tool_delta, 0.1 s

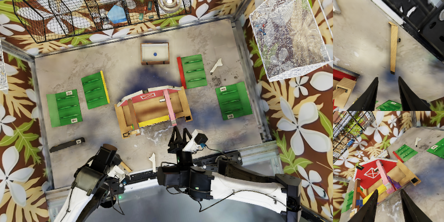R 55 652 -23, -9 45 89, 83 52 -18, 44. L -245 795 -168, 3 100 4, -68 5 -73, 42. Camera 867, 0 100 8, 100 0 0

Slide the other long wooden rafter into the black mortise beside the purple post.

R519533518487492489500 L503511502495501499501
